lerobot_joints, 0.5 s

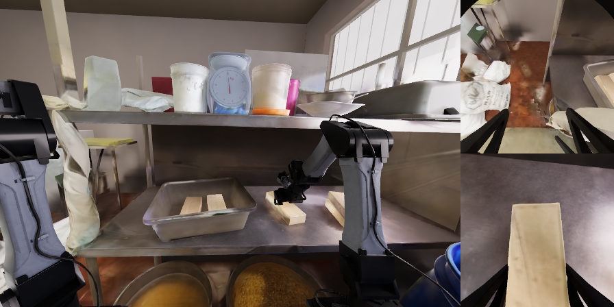R joints -3 104 55 0 -8 -10, 447 -303 52, 64 12 -76, 18 -98 0, 76. L joints 64 91 95 -60 49 48, 273 589 312, 83 0 -56, 1 -100 1, 92. Camera -249 -4 424, 98 -5 -19, -5 -100 2
{"right_j1.pos": -2.6, "right_j2.pos": 104.2, "right_j3.pos": 55.1, "right_j4.pos": -0.1, "right_j5.pos": -8.1, "right_j6.pos": -10.3, "right_grip.pos": 83, "left_j1.pos": 64.0, "left_j2.pos": 90.8, "left_j3.pos": 95.1, "left_j4.pos": -60.2, "left_j5.pos": 48.8, "left_j6.pos": 48.0, "left_grip.pos": 100}

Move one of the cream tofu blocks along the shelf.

{"right_j1.pos": -2.6, "right_j2.pos": 104.4, "right_j3.pos": 54.8, "right_j4.pos": 0.2, "right_j5.pos": -8.0, "right_j6.pos": -10.2, "right_grip.pos": 80, "left_j1.pos": 64.0, "left_j2.pos": 90.8, "left_j3.pos": 95.1, "left_j4.pos": -60.2, "left_j5.pos": 48.8, "left_j6.pos": 48.0, "left_grip.pos": 100}
